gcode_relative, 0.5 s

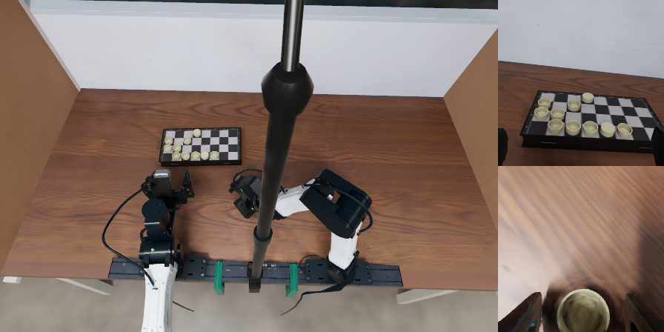R 243 54 19, 41 45 -79, 74 -68 -1, 49. L 239 264 206, 100 4 -8, 4 -99 10, 92. Camera -196 21 996, 51 1 -86, 3 -100 1

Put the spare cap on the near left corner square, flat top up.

T1 G91 G1 X0.6 Y-0.6 Z0.2 A0.1 B-0.1 C0.0 S35.5
T2 G91 G1 X0.0 Y0.0 Z0.0 A0.0 B0.0 C0.0 S79.2
